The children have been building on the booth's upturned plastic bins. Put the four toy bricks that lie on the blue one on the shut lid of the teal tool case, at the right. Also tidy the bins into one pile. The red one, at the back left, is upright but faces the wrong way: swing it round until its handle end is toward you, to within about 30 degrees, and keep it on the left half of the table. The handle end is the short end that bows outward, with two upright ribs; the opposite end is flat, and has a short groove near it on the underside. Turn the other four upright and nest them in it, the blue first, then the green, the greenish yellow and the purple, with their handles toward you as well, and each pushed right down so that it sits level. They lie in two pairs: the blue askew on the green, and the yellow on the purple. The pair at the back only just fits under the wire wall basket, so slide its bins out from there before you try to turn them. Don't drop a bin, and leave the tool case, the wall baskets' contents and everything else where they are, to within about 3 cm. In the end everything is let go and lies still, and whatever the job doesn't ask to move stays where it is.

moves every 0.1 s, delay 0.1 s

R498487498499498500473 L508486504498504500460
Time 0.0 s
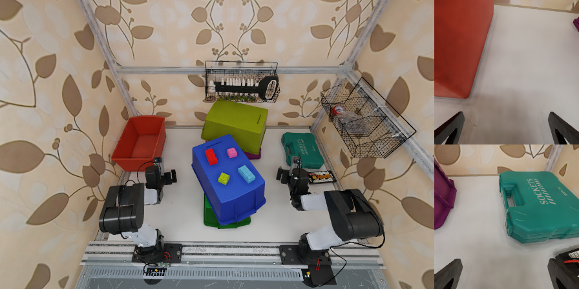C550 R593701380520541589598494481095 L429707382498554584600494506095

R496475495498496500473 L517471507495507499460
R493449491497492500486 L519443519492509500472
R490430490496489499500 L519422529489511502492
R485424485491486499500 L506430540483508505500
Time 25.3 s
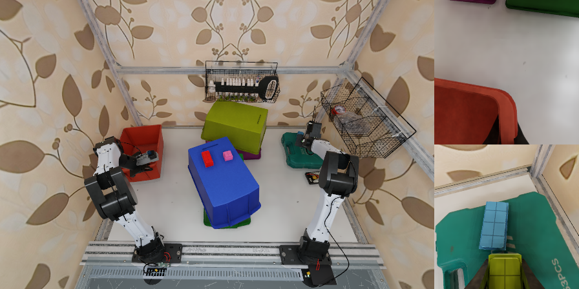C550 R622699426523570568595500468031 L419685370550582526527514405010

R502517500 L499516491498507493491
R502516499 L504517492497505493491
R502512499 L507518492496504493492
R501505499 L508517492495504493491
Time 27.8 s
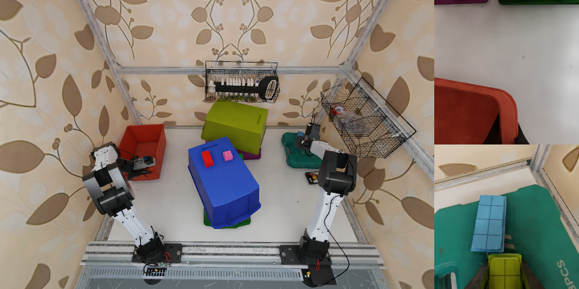C550 R623703426523571566594500467031 L416690370555579526520517403010

L504501492495499498491
L504501492495499498491
L503501492495499498491
L503501492495499498491
R500499500500500499538 L503501492495500498538
R500499500500500500538 L503501492495500498538
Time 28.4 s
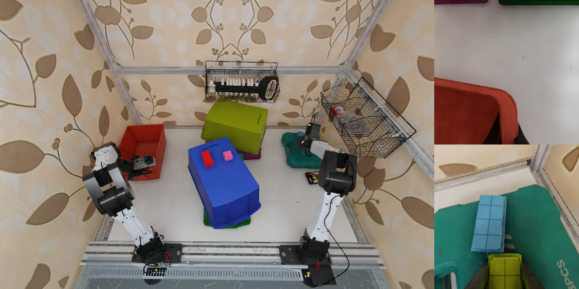C550 R623703426523571566594500467034 L417691369556579524521514403015

R500500500500500500531 L500498498501502501527
L492492512512504506500
L490493515514505507500
L490493515515505507500
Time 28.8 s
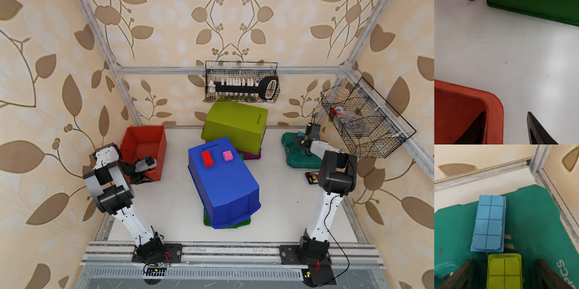C550 R623703426523571566594500467067 L420692364561578514525498403047

L491493515514505507500
R499485497501500498500 L491478515514504507500
R497471494501501496500 L492463513512503506500
R489448485501499496500 L496442510508497504500
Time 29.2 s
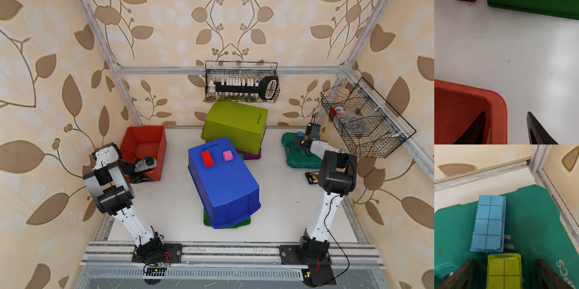C550 R623703425524572566594500466067 L418691365559579517522505403047

R479424478502498495500 L502428503504493501500
R461413472502493495500 L518438491495476495500
R448416468501489496500 L531453483488461489500
R443427464499488497500 L541469478486451486500
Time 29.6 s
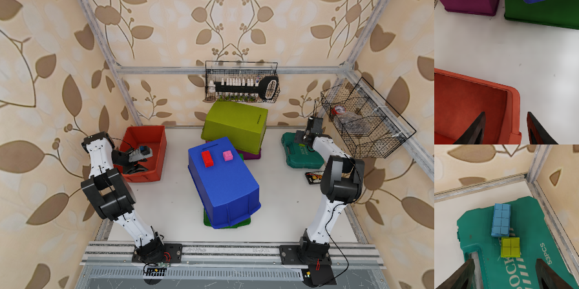C550 R616684420525569568595497469067 L419672366553581527531511406047

R445435461496488498500 L540476484488447486500
R448436460496490499500 L532480492493444488500
R449430460498491500500 L524483497497443491500
R447431456500492501500 L515486501502441491500
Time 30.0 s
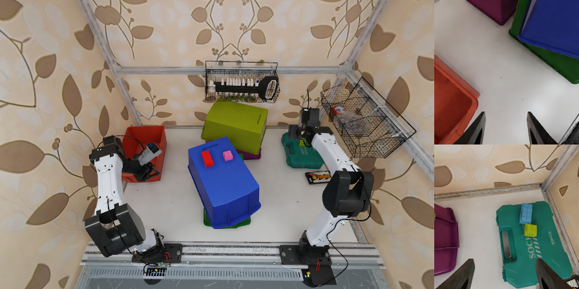C550 R598663411516569570598495482067 L434664355545581539570496429047

R444435453500492501500 L509486505507439491500
R441447451499492502500 L502486510514437486500
R439455450498492502500 L499484513520436481500
R438467450498493502500 L496482516528436472500
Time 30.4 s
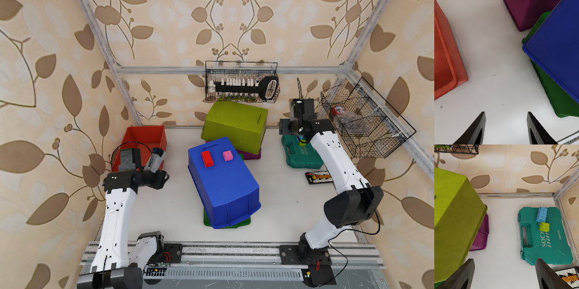C550 R577643399506568573600496495067 L443664348525578558595492470047

R437473450498493502500 L497477517536437464500
R437480451499494502500 L500477514542440451500
R438484454500495503500 L502476510546442440500
R440488456500495503500 L506480503545448429500
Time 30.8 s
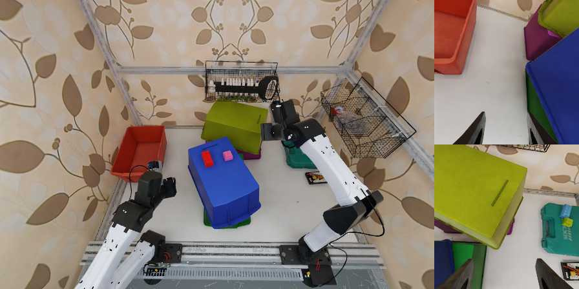C550 R551637385495570572599497509067 L450668345511556582594468510047

R441491458501496503500 L510485496543454420500
R440493462501496503500 L519491490535466420500
R438500465500497502500 L525495486527475421500
R443506471499498501500 L535491487516491434500
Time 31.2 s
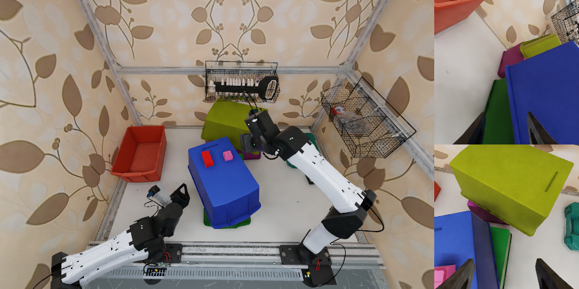C550 R528635371485569571598500521067 L462675340512523596557419512047

R450509474499498500500 L545490489508503447500
R466507481499500499500 L531482495505504460500
R477504487500501499500 L516478499504501470500
R491500494 L504477501503499476500
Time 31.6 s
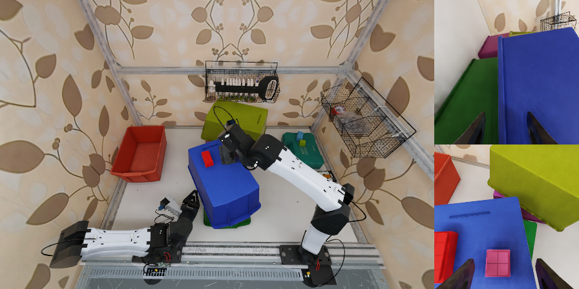C550 R510639362480571568596500528067 L474679336521512597527404506047

R499499498501503499500 L501482501502499483500
R503497500 L500488501502499488500
R502497500 L501491501501499491500
R502496500 L501493501501499493500
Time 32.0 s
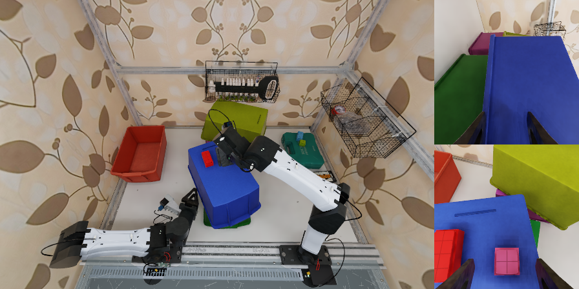C550 R509640361481571568596499527067 L475675337522507597514401504047

R501496500 L500495501501499495500
R500497500 L499497501501499497500
L499498500
hold
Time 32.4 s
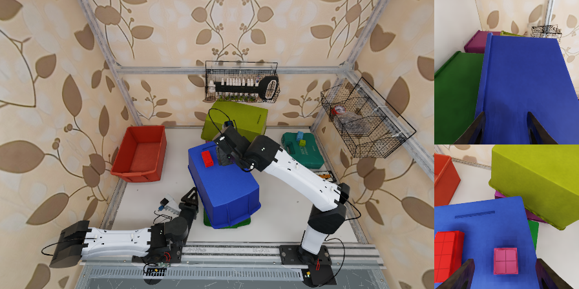C550 R509639361482570569597499526067 L475673337522505597508400503047

hold
hold
hold
hold
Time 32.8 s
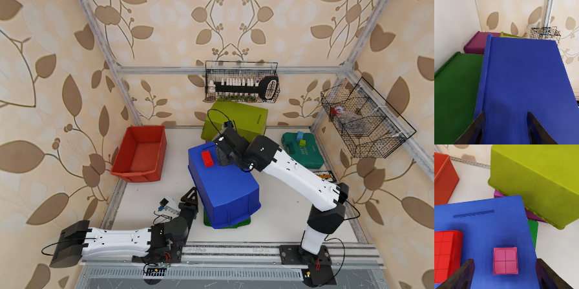C550 R509639361483570569597498526067 L475673337521505598507400503047

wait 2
R500505501
R499509502
R499518503500498500500
R499521505
R500516505501498502500
R499505504502497505500
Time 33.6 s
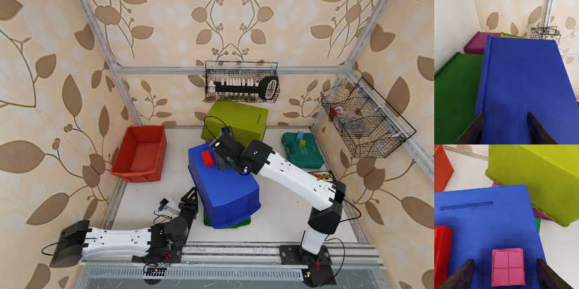C550 R508647361485572567596495526067 L475673337521505598508400503047

R501501503501497504500
R501501501500498503500
hold
R502501499
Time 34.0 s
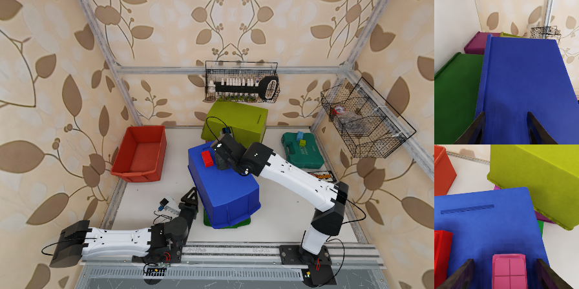C550 R508648363483570569596497526067 L475673337521505598508400503047

R502500499
R502500499
R502500499
R502500498
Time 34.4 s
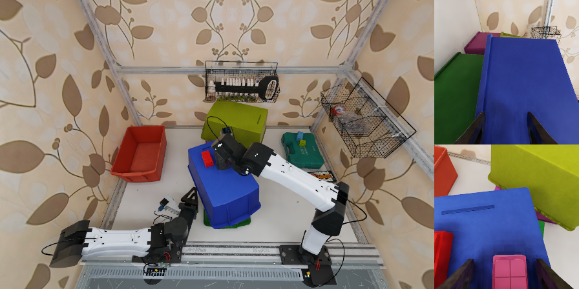C550 R508648363482570569596499527067 L475673337521505598509400503047

R502500498
R502500498
hold
hold
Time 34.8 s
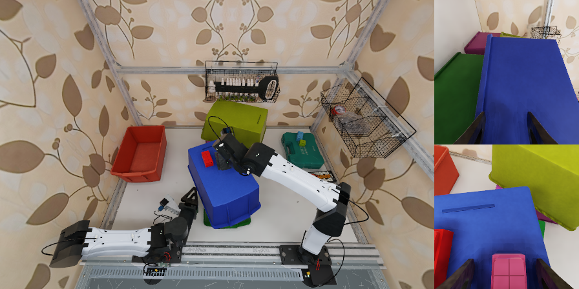C550 R508648362481571568596499528067 L475673337521505598509400503047

hold
R501500500500500500460
R501500500500500499460
R501500500500500499460
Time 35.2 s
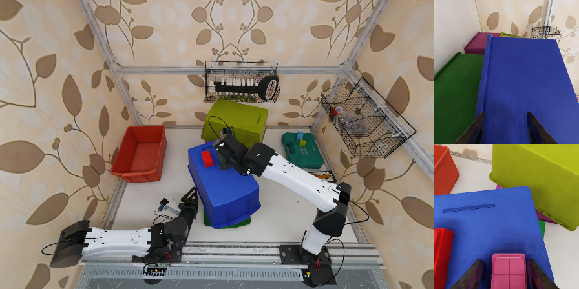C550 R508648362481571568596499528040 L475673337521505598509400503047

R501500500500500500469
R501500500500500500470
R501500500500500500470
hold
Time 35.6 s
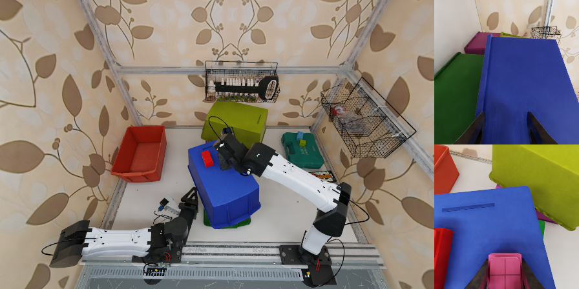C550 R508648362481571568596499528031 L475673337521505598509400503047

R502485501
R504470502
R529463513501505500490
R552469525500510500490
R577492533498513497490
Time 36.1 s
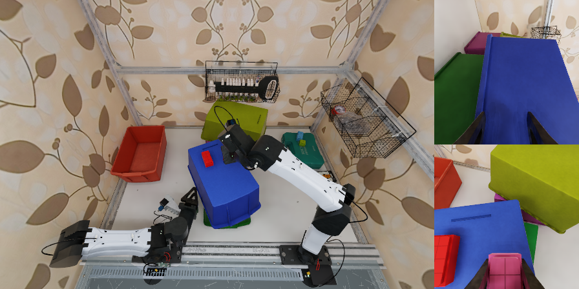C550 R513638365481569570597501526031 L475673337521505598509400503047

R588496534498514498490
R588496532500513500490
R584496534502511501490
R578504538502510502490
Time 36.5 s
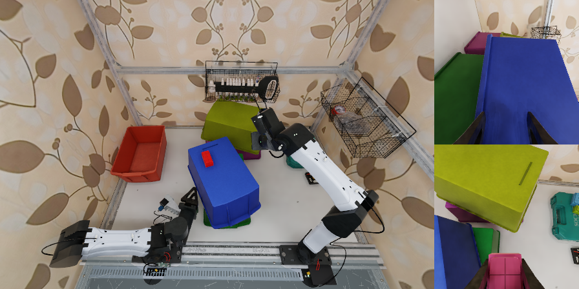C550 R546637376499572569600498505031 L475673337521505598509400503047

R575511542503510502490
R570520545503509502490
R567526547505508502490
R563534549506507502490
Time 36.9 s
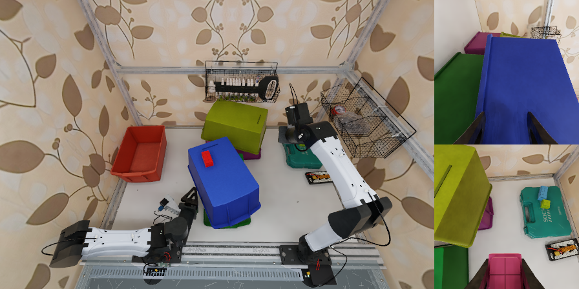C550 R576645386512575566599497486031 L475673337521505598509400503047

R560541551507507502490
R555552554507506501490
R552561556507506501490
R550566556508506501490
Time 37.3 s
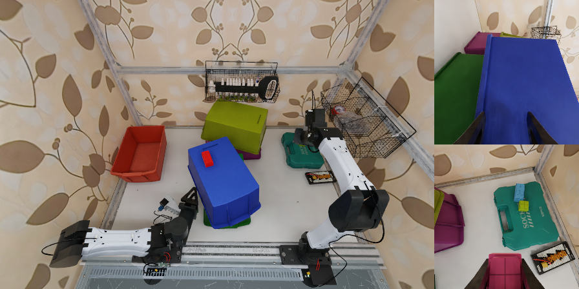C550 R600661396520575563596497473031 L475673337521505598509400503047

R551564556509507500490
R545558553510506500490
R540554549510505499490
R525547540510503499490
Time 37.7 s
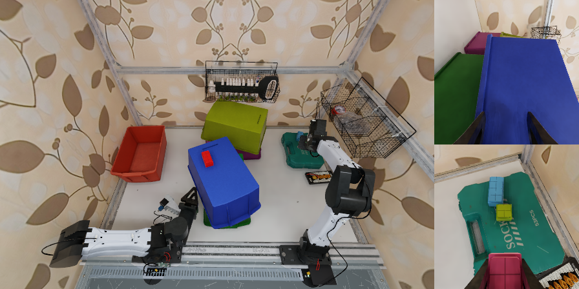C550 R617686406526576559593497463031 L475673337521505598509400503047

R514541532509501499490
R506532526508499499490
R503526523508499499490
R501516519507499500490
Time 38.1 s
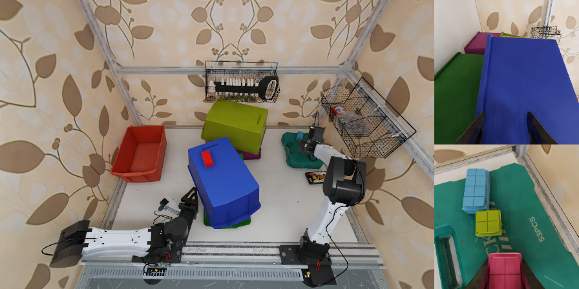C550 R623700412528575560592498460031 L475673337521505598509400503047

R499510515506499500490
R499505513505499500490
R499505511504499500490
R499506509
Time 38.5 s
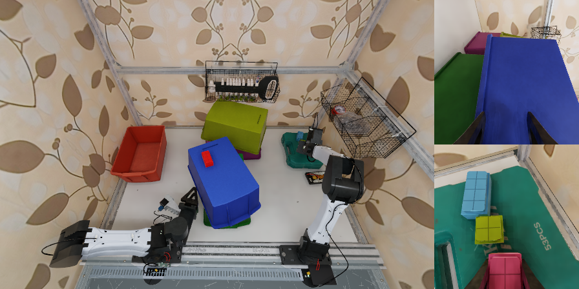C550 R623701414528572563592498461031 L475673337521505598509400503047

R498507508
R498507506
R499506504
R500502502
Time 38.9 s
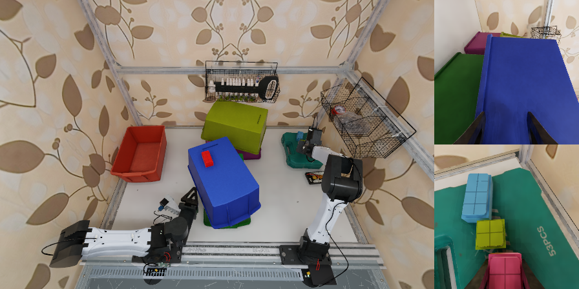C550 R623703416528571564592499461031 L475673337521505598509400503047

hold
hold
hold
hold
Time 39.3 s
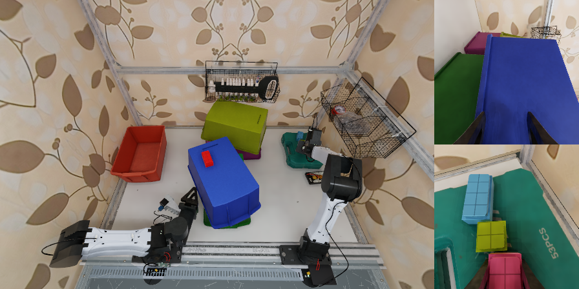C550 R623703416528571565592500461031 L475673337521505598509400503047

R500501500499500500538
R500501500500500500538
R500500500500500500531
hold
hold
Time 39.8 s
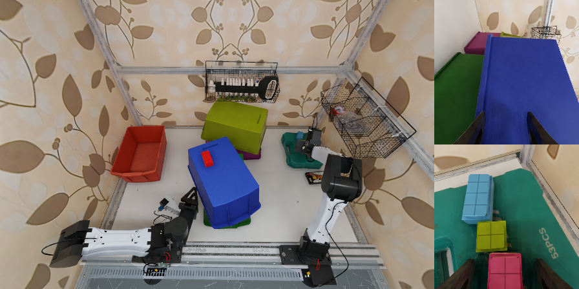C550 R623703416528571565592500461067 L475673337521505598509400503047

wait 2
R498486497
R497472494500500498500
R486449486500498498500
R476424481501496497500
R458409477503492497500
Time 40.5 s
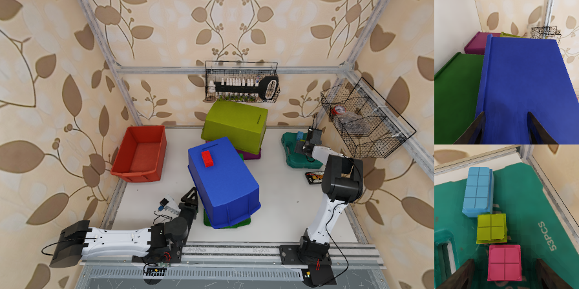C550 R621700413526573563593499462067 L475673337521505598509400503047

R447407474503489497500
R442417468500489498500
R443428464497489499500
R445434461496491500500
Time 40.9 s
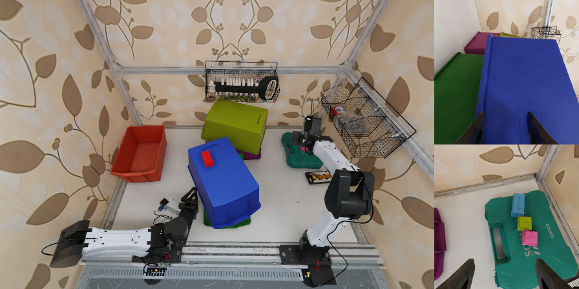C550 R603673409519569570597499475067 L475673337521505598509400503047

R446434459497492500500
R445436456498492500500
R444438454498493500500
R442446453498493500500
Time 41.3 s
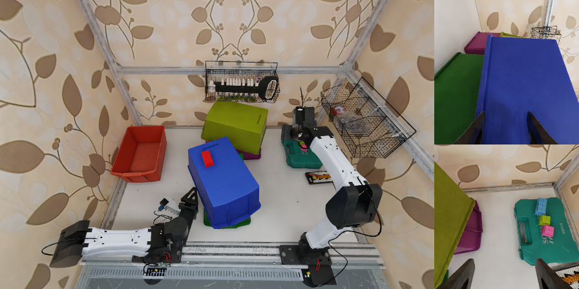C550 R582654400508570571599499490067 L475673337521505598509400503047

R441453453498494500500
R440463452497494500500
R441468453498495500500
R441477456498496499500
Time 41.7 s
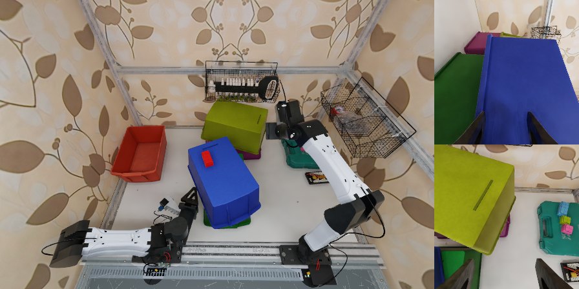C550 R558639389497569572600500505067 L475673337521505598509400503047

R441487460498497498500
R440498464497497498500
R440502467498498498500
R440502468499498498500
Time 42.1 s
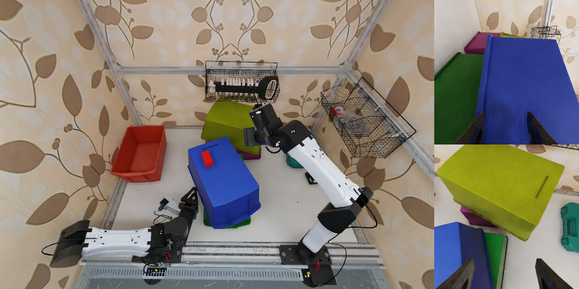C550 R532635377487570570598500517067 L475673337521505598509400503047

R440499469501498499500
R441500470501498500500
R442501471501498500500
R449502474501499499500
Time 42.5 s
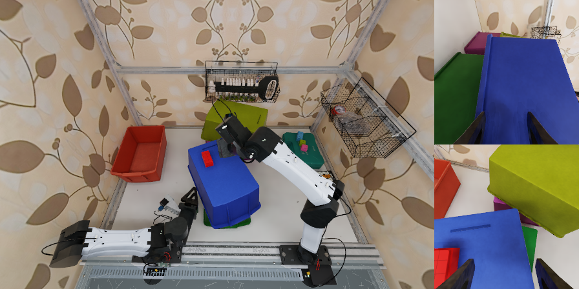C550 R506637366480571568596501528067 L475673337521505598509400503047

R455503476501499499500
R471505481501501497500
R484505485501502496500
R500503492501503495500
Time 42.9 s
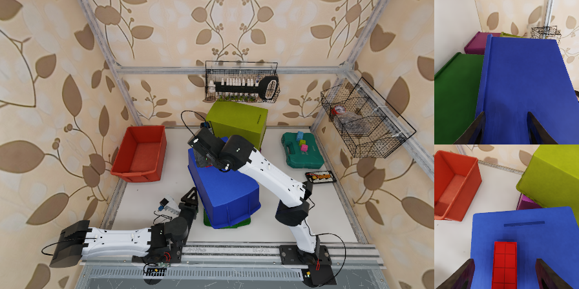C550 R487639359474570566594502534067 L475673337521505598509400503047

R509500496501504495500
R513498499501504496500
R512496500501504497500
R511498500501503497500
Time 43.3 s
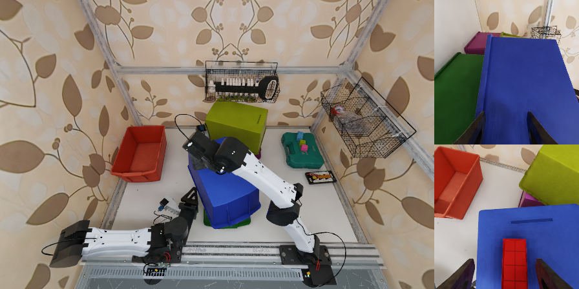C550 R486640357475571566594501534067 L475673337521505598509400503047

R509499500501503497500
R508500500501503498500
R505498500
R502498500
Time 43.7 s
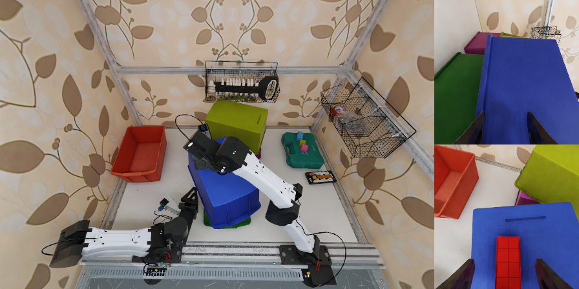C550 R488640358479571567595499532067 L475673337521505598509400503047

R501498499
R501498499
R500498498
R500494498
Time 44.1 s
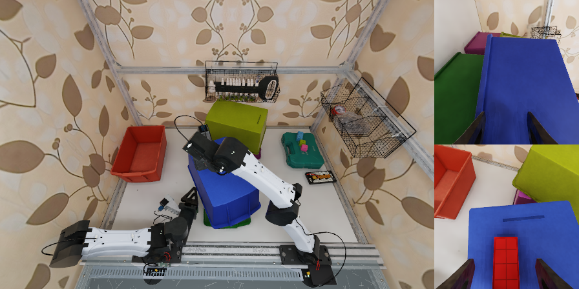C550 R488641358481572567595497531067 L475673337521505598509400503047

R500490499501499503500
R501490499501499503500
R501490500501500503500
R501493500
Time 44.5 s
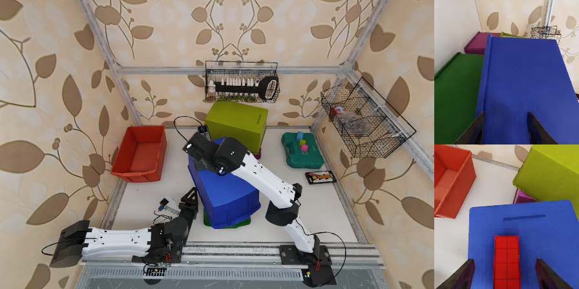C550 R488641358480571567595497531067 L475673337521505598509400503047

R500495500
R500502500
R500509500499499497500
R499512500498499496500
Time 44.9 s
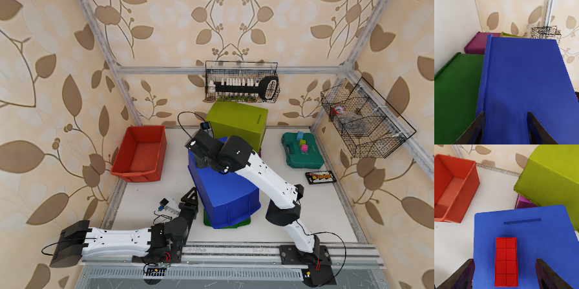C550 R488636357477569569595501531067 L475673337521505598509400503047

R498511500499500497500
R498502500
R499495500
R500489500502500504500
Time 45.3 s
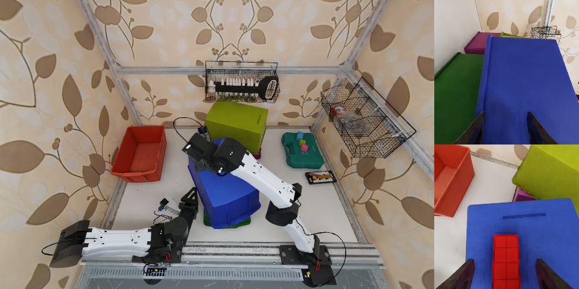C550 R488642358481572567595496531067 L475673337521505598509400503047

R501490500501500503500
R500493500
hold
R499511500498500496500
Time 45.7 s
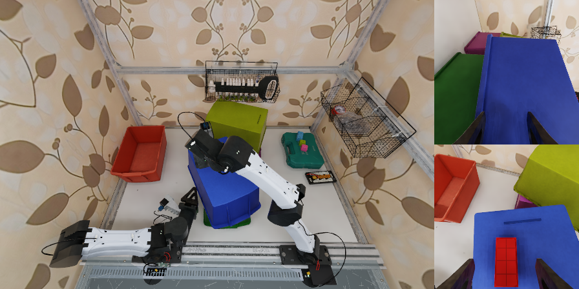C550 R488635357476568569595502531067 L475673337521505598509400503047

R498519501497500494500
R497518501498500495500
R498511501499500497500
R500503500
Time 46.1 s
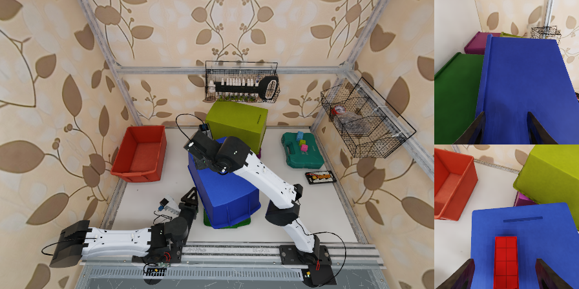C550 R488640357480571568595498531067 L475673337521505598509400503047

R499494500
R500486500502500505500
R501485500502500505500
R501490500501500503500
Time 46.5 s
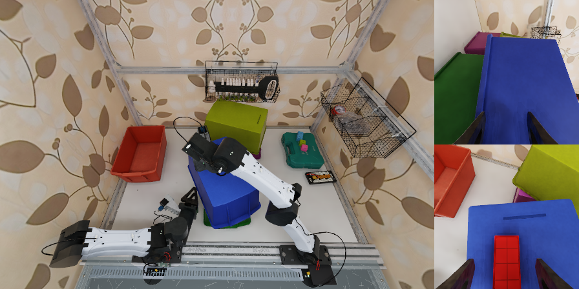C550 R488642358481572567595496531067 L475673337521505598509400503047

R501495499
R502495499
R502501499
R501506499
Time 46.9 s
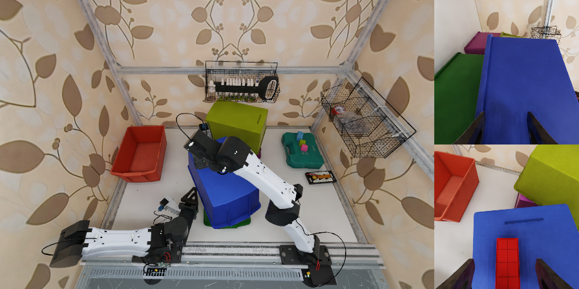C550 R488638358478569568595500531067 L475673337521505598509400503047

R501507499499500497500
R499507500
R498508501
R497512502
